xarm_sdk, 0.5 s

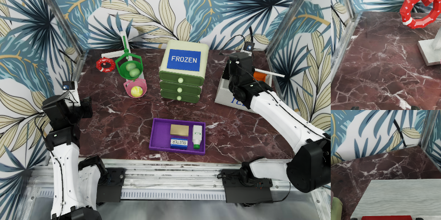R 399 -266 260, 86 -29 -42, -32 -95 -1, 50. L 266 363 211, 87 8 -48, 8 -100 -2, 44. Camera -127 11 844, 48 3 -88, 1 -100 -2
right.set_servo_cartesian([399.3, -266.1, 260.0, -178.6, -65.1, -20.0])
right.set_gripper_position(478)
left.set_servo_cartesian([266.0, 363.4, 210.6, -178.0, -61.2, 3.0])
left.set_gripper_position(422)

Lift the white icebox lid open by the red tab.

right.set_servo_cartesian([472.3, -286.6, 302.0, -180.2, -62.5, -16.7])
right.set_gripper_position(447)
left.set_servo_cartesian([265.9, 363.3, 210.4, -178.0, -61.1, 3.0])
left.set_gripper_position(433)
